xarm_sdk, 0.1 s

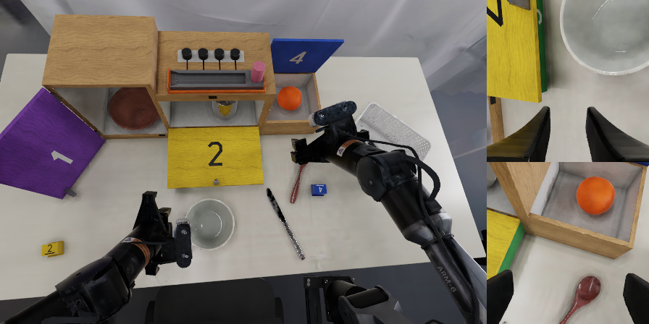R 362 -227 192, 58 12 -81, 27 -96 5, 86. L 200 110 137, 47 -19 -86, -87 4 -48, 26. Camera 150 -6 707, 29 -10 -95, -5 -99 9
right.set_servo_cartesian([362.3, -226.7, 191.5, 176.2, -36.1, 18.0])
right.set_gripper_position(733)
left.set_servo_cartesian([200.2, 110.4, 136.6, -150.7, -8.2, -97.2])
left.set_gripper_position(225)

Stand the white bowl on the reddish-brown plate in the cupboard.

right.set_servo_cartesian([325.9, -222.6, 207.0, 179.6, -39.5, 14.1])
right.set_gripper_position(732)
left.set_servo_cartesian([163.4, 92.7, 109.7, -152.6, 4.6, -116.3])
left.set_gripper_position(218)
